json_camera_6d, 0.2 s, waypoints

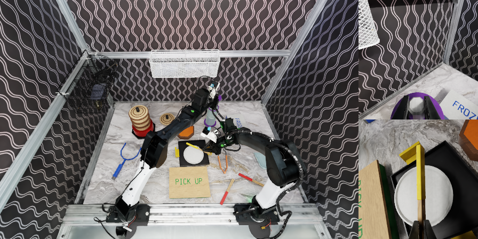R 140 165 886, -75 42 51, 32 -45 84, 6. L 207 -140 896, 63 -49 60, 77 49 -40, 18. Camera 879, -1 -62 -78
{"right": {"position": [0.140, 0.165, 0.886], "rotation": [-0.577, -0.792, -0.202, 0.321, -0.447, 0.835], "gripper": 0.006}, "left": {"position": [0.207, -0.140, 0.896], "rotation": [0.097, -0.719, -0.688, 0.772, 0.491, -0.404], "gripper": 0.018}}

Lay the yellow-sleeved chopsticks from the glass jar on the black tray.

{"right": {"position": [0.126, 0.139, 0.927], "rotation": [-0.726, -0.521, -0.449, 0.079, -0.711, 0.699], "gripper": 0.002}, "left": {"position": [0.205, -0.142, 0.897], "rotation": [0.094, -0.713, -0.695, 0.778, 0.488, -0.396], "gripper": 0.014}}
